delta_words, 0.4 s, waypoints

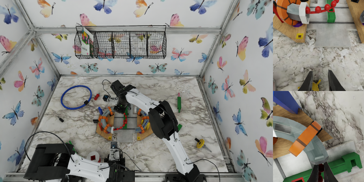R -109 817 511, -28 95 16, 33 -6 94, 12. L -104 844 251, 0 62 78, 100 -1 0, 28. Camera 883, 0 78 63, 100 0 0

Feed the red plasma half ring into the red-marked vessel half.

R right 6 up 2 cw 5 close 12 L right 0 tipaway 0 open 1
